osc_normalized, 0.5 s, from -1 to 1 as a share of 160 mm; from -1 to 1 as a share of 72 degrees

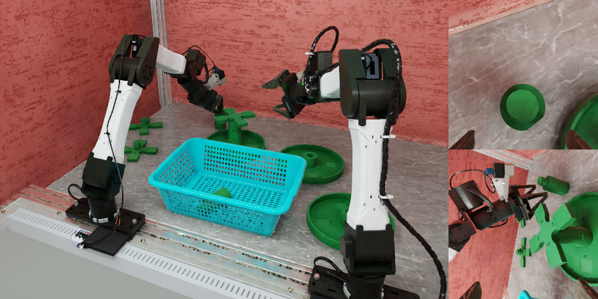R 446 22 215, 36 87 -32, 19 -41 -89, 77. L 572 271 87, 60 -24 -76, -39 -92 -1, 75. Camera -559 -265 618, 80 35 -49, 40 -92 -1

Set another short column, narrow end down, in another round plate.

[0.000, 0.000, 0.000, 0.000, 0.000, 0.000, -0.61, 0.119, -0.042, -0.132, -0.004, -0.011, 0.007, -0.56]
